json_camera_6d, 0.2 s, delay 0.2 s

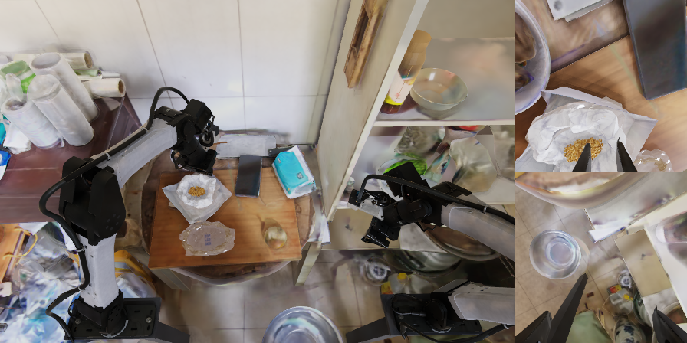R 308 147 819, -28 38 88, 45 -76 47, 86. L -152 0 888, 20 46 86, 92 22 -33, 20. Camera 842, -2 -55 -84
{"right": {"position": [0.308, 0.147, 0.819], "rotation": [-0.846, -0.531, -0.040, 0.454, -0.759, 0.467], "gripper": 0.086}, "left": {"position": [-0.152, 0.000, 0.888], "rotation": [0.345, -0.858, 0.381, 0.918, 0.223, -0.328], "gripper": 0.020}}

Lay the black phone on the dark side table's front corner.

{"right": {"position": [0.373, 0.137, 0.825], "rotation": [-0.890, -0.450, -0.069, 0.371, -0.804, 0.465], "gripper": 0.086}, "left": {"position": [-0.123, -0.011, 0.879], "rotation": [0.230, -0.931, 0.282, 0.961, 0.172, -0.216], "gripper": 0.082}}
